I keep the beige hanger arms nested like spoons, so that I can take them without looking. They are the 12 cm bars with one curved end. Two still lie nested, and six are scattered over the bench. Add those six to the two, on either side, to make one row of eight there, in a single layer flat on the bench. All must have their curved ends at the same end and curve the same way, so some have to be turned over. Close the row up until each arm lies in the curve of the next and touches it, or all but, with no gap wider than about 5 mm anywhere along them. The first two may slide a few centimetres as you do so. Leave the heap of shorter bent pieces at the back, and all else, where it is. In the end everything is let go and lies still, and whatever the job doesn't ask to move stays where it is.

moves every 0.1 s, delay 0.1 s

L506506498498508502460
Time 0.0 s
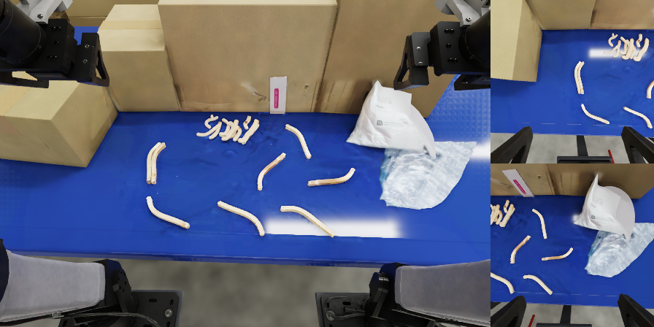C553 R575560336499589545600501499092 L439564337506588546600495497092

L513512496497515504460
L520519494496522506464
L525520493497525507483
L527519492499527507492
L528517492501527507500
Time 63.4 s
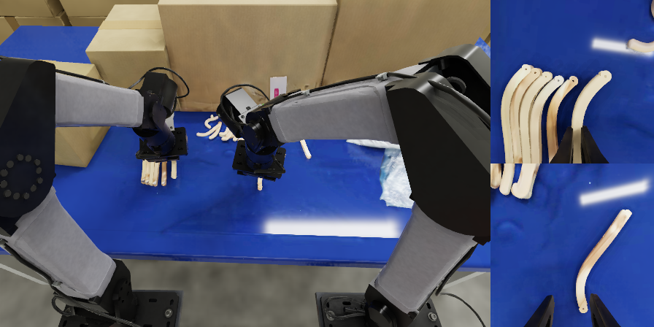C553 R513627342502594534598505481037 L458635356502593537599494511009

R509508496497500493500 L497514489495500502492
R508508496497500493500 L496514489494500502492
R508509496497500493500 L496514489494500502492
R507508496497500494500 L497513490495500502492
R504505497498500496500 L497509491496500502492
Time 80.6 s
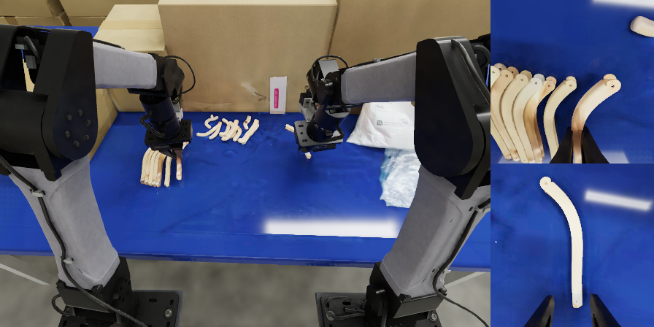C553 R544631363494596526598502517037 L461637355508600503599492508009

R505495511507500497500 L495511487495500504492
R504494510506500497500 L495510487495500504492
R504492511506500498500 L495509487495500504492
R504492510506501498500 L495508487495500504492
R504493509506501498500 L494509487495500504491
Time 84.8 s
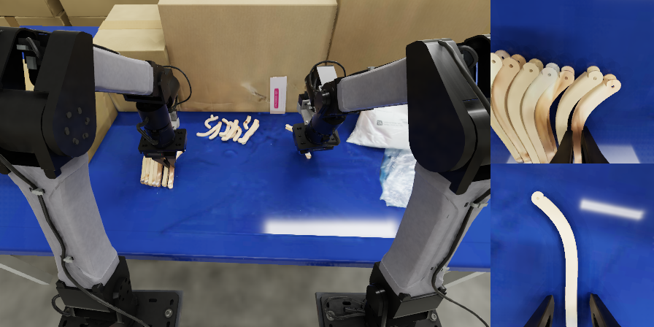C553 R545634366496595532598498518037 L457640351504600498600496504009

hold
hold
hold
R500499500500500500462 L499500501501500500514
R500499500500500500462 L499500501500500500509
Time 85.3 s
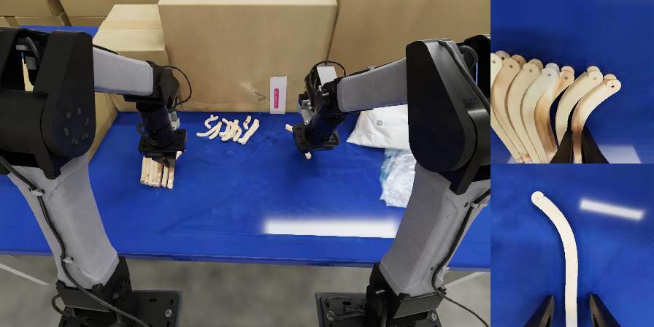C553 R544634366496595532598498518015 L457640351504600498600496503011

R500499500500500500485 L499500501500500500506
R500499500500500500492 L501499502
R500499501500500500492 L501499502
R500499500500500500492 L501499502
L502499502
L502493502
L501486502
R500494500 L501477502
R500488500 L501468502
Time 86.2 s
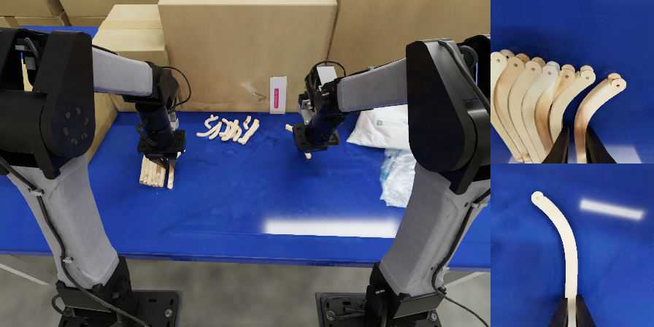C553 R544634366496595532598498518008 L456640351503600498600497503018

R500482500500501501492 L502466501501498498500
R500477500500501503492 L502466499502497496500
R497476499501503508492 L503471497504494492500
R494474498502504513492 L504476497506491488500
R487473496502506519492 L509479498508488483500
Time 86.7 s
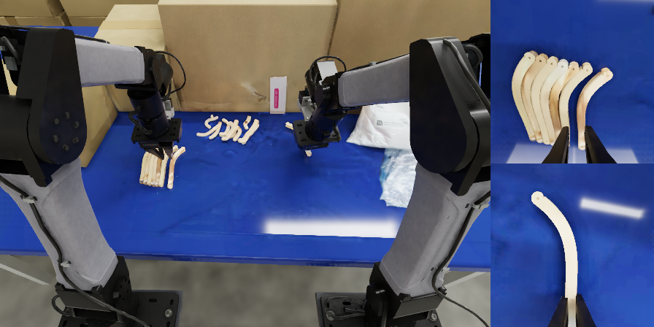C553 R544631366494595531599500517008 L455631352506600502600494506018

R483473494501507524492 L513482497509486479500
R478475491500507527492 L517484501511485476500
R473477487499506529492 L520483506512485474500
R470479486498506529492 L522481510514485473500
R468477488498506530492 L523479512514486472500
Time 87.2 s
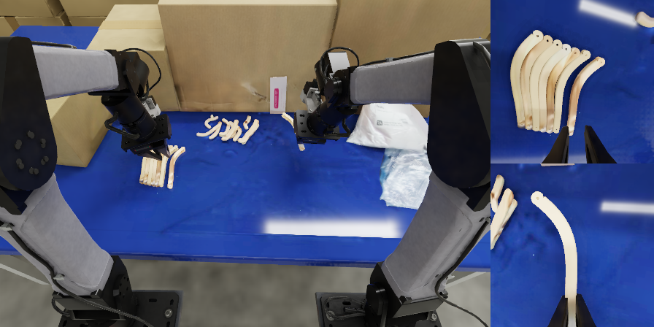C553 R538625364473591531596525509008 L457626349526596513593471523018

R467475491499505531492 L523478512514487472500
R466473492499505531492 L523477514514487471500
R466472492499504532492 L524476513514488470500
R465471492499503532492 L524475513515489470500
R464470491499502532492 L524472514515491469500
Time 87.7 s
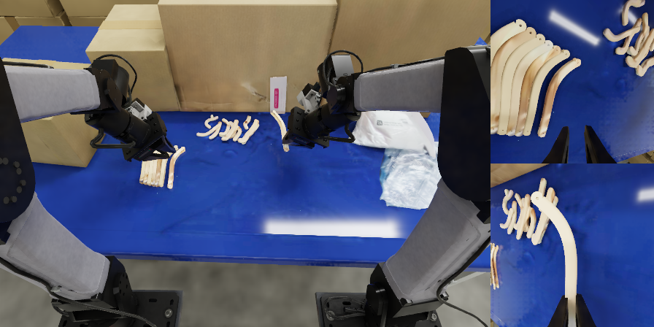C553 R528621360449581530584553500008 L462623350547583530576444534018

R463469491498501532492 L524470515515492469500
R463467492498500532492 L523468515516493469500
R461466491498498532492 L523468514516493468500
R460466489497497532492 L523466513516495468500
R461465488497496531492 L523464514516496468500
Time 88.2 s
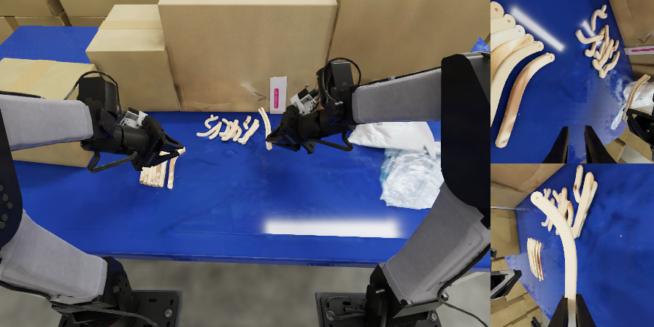C553 R516617357426561526561578490008 L468619352566558547546419536018

R462465488496495531492 L523462514517498468500
R462465488496494531492 L522460514517499469500
R463467488495493531492 L520460513517500471500
R464471487494492529492 L519462512516502473500
R475478489496493522492 L516469509513503480500
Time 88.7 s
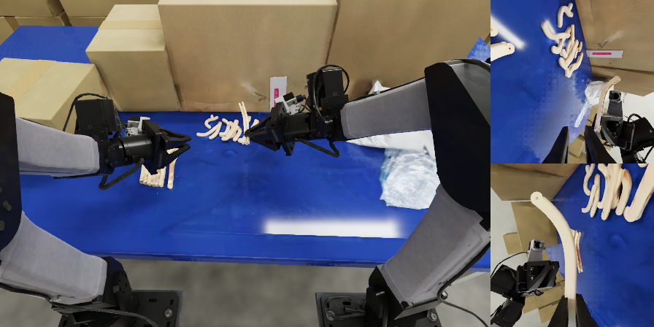C553 R503611354411539521537592485008 L472613355575532558517406530018

R478481489496493520492 L516472506512505483500
R481482489496493519492 L515472505513505486500
R481484489496492518492 L515477502511505487500
R486487488497493514492 L515480499509506490500
R488487489499493512492 L515480498509506491500
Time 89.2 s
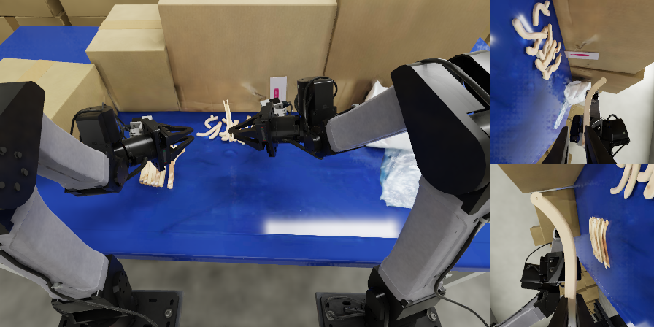C553 R495609352404524516520596479008 L474609358577517562501403525018

R490488489500493511492 L514482498509506493500
R490492489499493510492 L515486496508506493500
R491494488498493509492 L515487495507506493500
R491494488499493509492 L514487495507506494500
R492493488499494508492 L513487496507506494500
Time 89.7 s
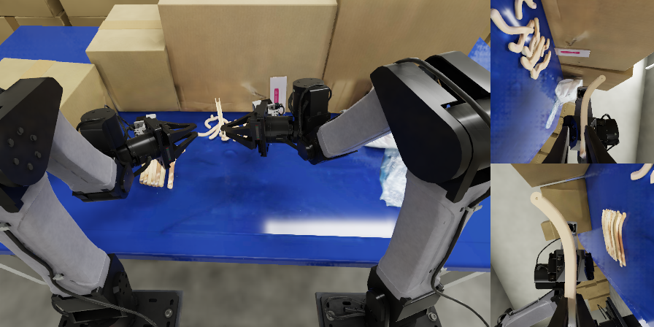C553 R491607352402515513512597477008 L476607359578509562494403522018

R495495488500494506492 L511488496507505496500
R498495489501495504492 L510489495506505497500
R500497490501495503492 L510489494506505498500
R500499490501496503492 L509491494505505498500
R500499490501496502492 L509493494505505499500
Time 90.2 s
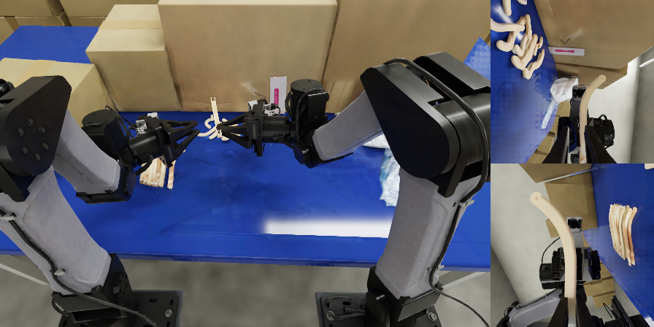C553 R490605352401512511509597476008 L477605359579505561492402519018

R500500490501496502492 L507494495504505499500
R500501492501496501492 L505495496503503500500
R500500494501497501492 L503497497
R500500497 L501499499
L500499500
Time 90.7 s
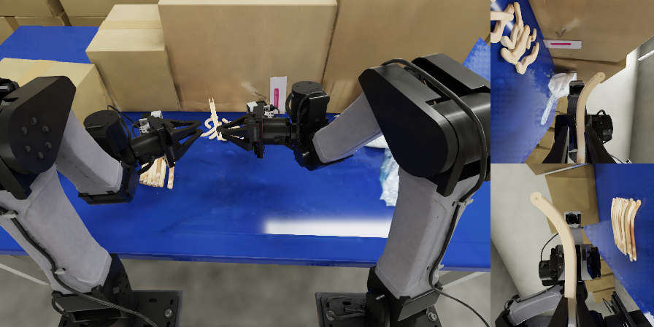C553 R489605349401510508508597477008 L479604357581503558492402516018

hold
hold
L506497502501500500528
L511495503502501500528
L511495504502500500514
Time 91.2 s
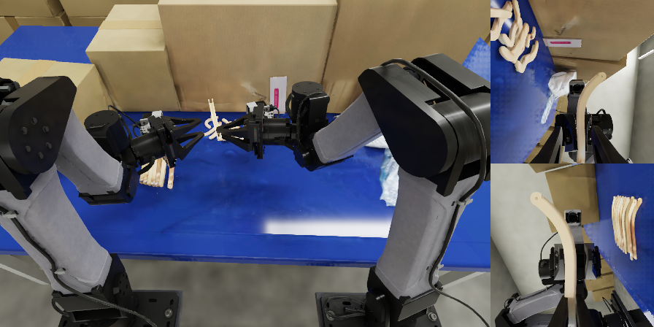C553 R489605349401509507508597477008 L481604357582503556492402516045

L509495507
L506495510502496500500
L506496511502496500500
L505496512502495500500
L502496513501495500500
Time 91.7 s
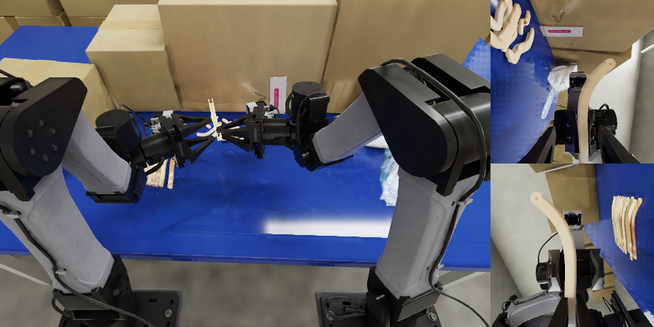C553 R489605349401509507508597477008 L487604356584502554493402516045

L502497514501495500500
L503497514501495500500
L502497514501495500500
L499498513501495500500
L497498513501495500500
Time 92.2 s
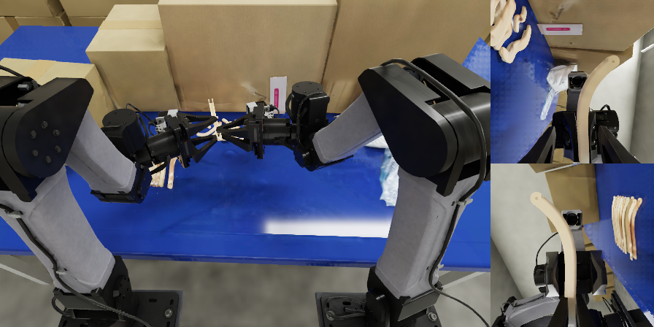C553 R489605349401510507508597477008 L489603356584502554493401515045

L496497512501495500500
L496497512501496500500
L497496512501496500500
L497498509501497500500
L498500506
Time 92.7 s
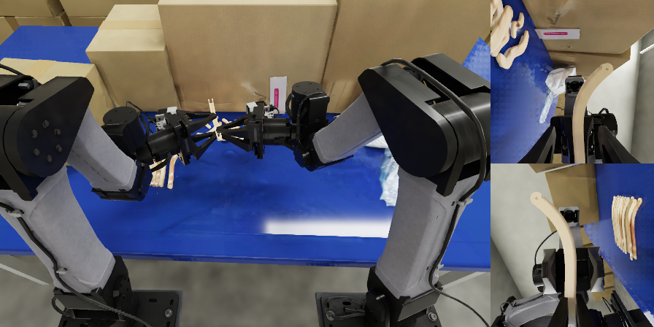C553 R489605349401510507508597477008 L488602359583502556493401514045

L498502502
hold
hold
L500500500499500500460
L500500500499500500460
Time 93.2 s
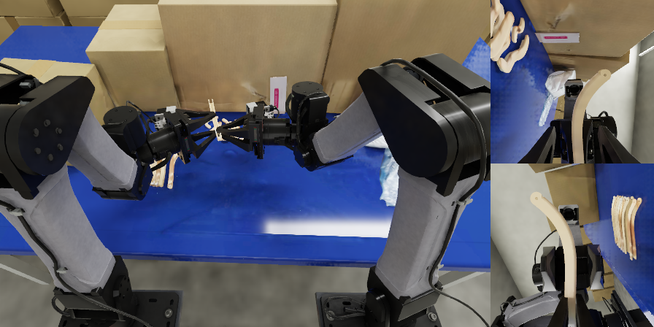C553 R489605349401510507508597477008 L488603359582502557492401514016

L500500500499500500477
L500500500500500500491
L500500500500500500492
L500500500500500500492
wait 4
R500500500499500500530
R500500500499500500530
R500500500500500500521
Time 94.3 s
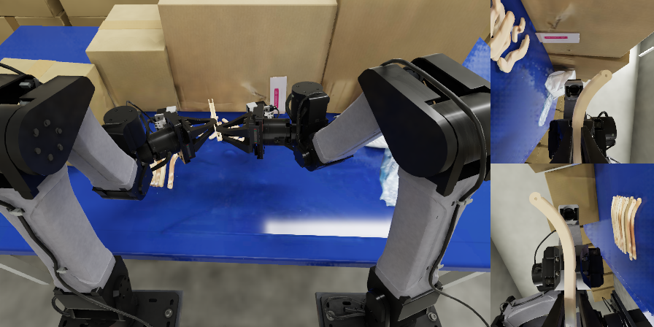C553 R489606349401510507508597477037 L488603359582502557492401515009

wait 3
R502499501 L494500498
R503499501 L488500497
R505499501 L485501495500500503492
R505499501 L484501493500500506492
R506499501 L488502490500501512492
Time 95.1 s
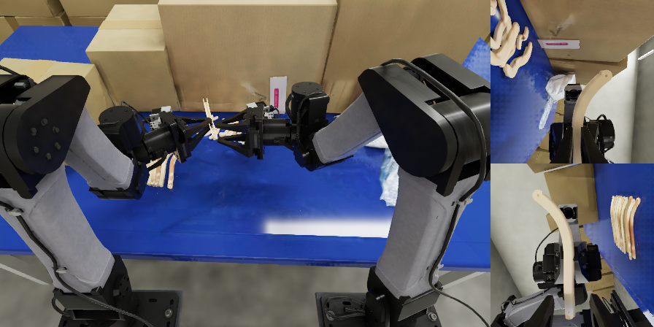C553 R490606349401510507508597477037 L483604361580504560493401515009

R508499501 L490503488500502516492
R508499500 L489510488498502521492
R507498499 L488517489496501524492
R507498498 L486522490495500526492
R508498497 L485526490494500528492
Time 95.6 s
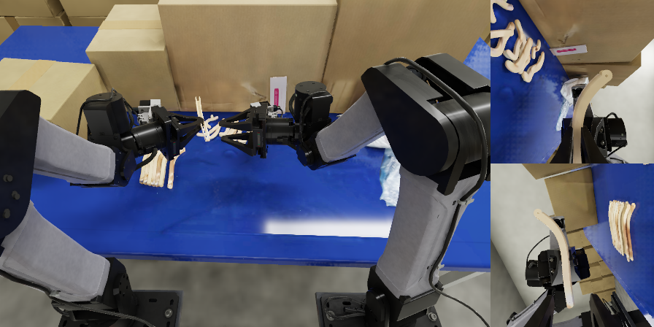C553 R492606351401510509508597476037 L480603359577521560517402513009

R509497497502497501500 L483528490493500529492
R509497497502497501500 L483527489493500529492
R509496497502497501500 L483525488494501529492
R510496496501497501500 L485523487494503529492
R511496496501497501500 L485520488495504530492
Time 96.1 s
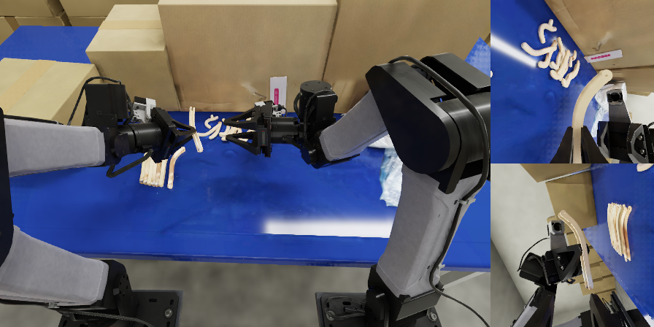C553 R494606352401510510508597475037 L473612358564550559548415520009

R511495497502497501500 L487518488495505529492
R512494496502496501500 L487517487495506529492
R512493496503496501500 L486516488495507529492
R513491496503496501500 L486515489495507529492
R512489497503496501500 L486516489494508529492
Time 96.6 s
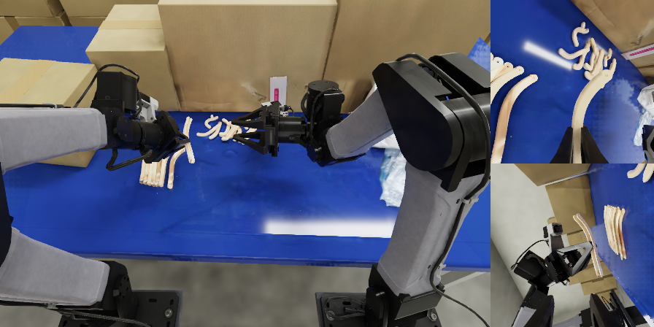C553 R499607353401511510508596474037 L469618356546572553576438519009

R512487497504496501500 L486519489493508528492
R512485497505496501500 L486522489491508528492
R512482498506496502500 L486523489490509528492
R511479499506496502500 L487522489490509528492
R511477499507496502500 L488520489491510528492
